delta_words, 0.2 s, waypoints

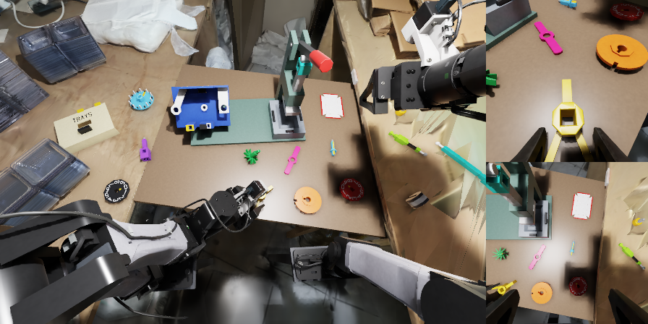R 273 291 260, -2 87 49, 100 -2 7, 92. L 44 579 143, 70 54 47, 56 -1 -83, 48. Camera 599, 1 91 41, 100 -1 0

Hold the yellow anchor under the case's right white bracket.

R right 0 L right 10 up 11 away 7 tipaway 1 ccw 1 tipright 2 open 1
